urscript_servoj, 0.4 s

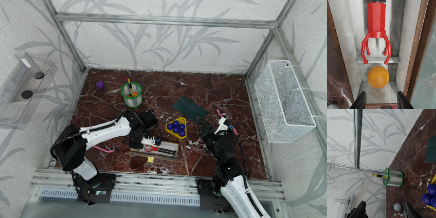R joints 23 25 14 6 -5 75, 250 -187 222, 88 46 -10, 3 -26 -97, 45. L joints -48 92 64 -63 0 47, 178 100 78, -1 2 -100, -100 10 2, 40. Camera -139 -43 972, 51 3 -86, 6 -100 0
servoj([0.3928, 0.4388, 0.2418, 0.1124, -0.0906, 1.3134]) # right
rq_move(128) # right
servoj([-0.8439, 1.6142, 1.1161, -1.0948, -0.0053, 0.8211]) # left
rq_move(144) # left

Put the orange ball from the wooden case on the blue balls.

rq_move(126) # right
servoj([-0.8188, 1.5760, 1.1006, -1.0895, -0.0131, 0.8530]) # left
